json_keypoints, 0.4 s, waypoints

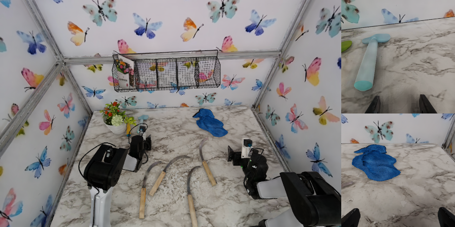R 376 -315 88, 96 -4 -28, -4 -100 2, 93. L 525 178 23, 92 -14 -36, -17 -98 -5, 45. Camera -51 46 831, 68 -2 -73, -5 -100 -1
{"right": {"points": [261.1, -310.5, 122.2, 378.1, -258.7, 87.3, 374.2, -371.4, 89.2]}, "left": {"points": [414.2, 194.3, 66.2, 519.4, 145.8, 21.3, 530.2, 209.4, 24.4]}}

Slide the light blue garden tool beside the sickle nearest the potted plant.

{"right": {"points": [261.2, -310.5, 122.3, 378.2, -258.7, 87.5, 374.2, -371.4, 89.4]}, "left": {"points": [413.4, 236.7, 71.6, 523.3, 189.5, 38.1, 532.0, 253.2, 38.5]}}
